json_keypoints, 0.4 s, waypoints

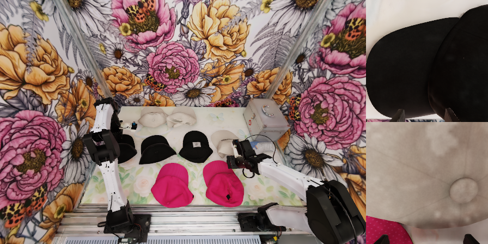R 281 -239 39, 43 2 -90, 7 -100 1, 71. L 424 435 83, -14 3 -99, -97 -20 13, 39. Camera -60 58 795, 64 -1 -76, -1 -100 0
{"right": {"points": [228.8, -241.1, 147.0, 277.7, -193.2, 38.5, 283.8, -283.9, 39.3]}, "left": {"points": [441.4, 431.5, 201.4, 395.7, 429.6, 86.6, 452.7, 441.1, 78.7]}}

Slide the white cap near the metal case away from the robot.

{"right": {"points": [287.2, -233.9, 155.7, 346.5, -189.4, 51.0, 345.4, -280.2, 51.1]}, "left": {"points": [436.5, 430.2, 224.8, 395.2, 432.7, 108.3, 453.3, 444.7, 103.2]}}
